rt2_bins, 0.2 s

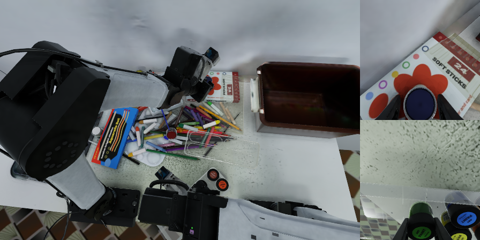R 13 -6 44, 0 6 -100, 77 -64 -4, 33. L 393 -33 44, 54 -50 -68, -67 -74 1, 49. Camera 50 2 557, 36 8 -93, 8 -100 -5

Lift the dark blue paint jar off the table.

0 134 126 125 125 129 120 186 128 128 128 128 128 128 126
